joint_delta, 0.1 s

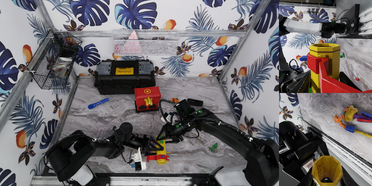R joints 32 81 58 -49 -49 34, 170 -46 177, -24 74 -62, -1 -64 -77, 41. L joints -46 89 23 56 60 97, 121 -34 175, -28 -96 -8, 0 8 -100, 52. Camera -122 54 900, 63 1 -78, 1 -100 0

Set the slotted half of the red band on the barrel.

R460484483416571488459 L559431474444491495501
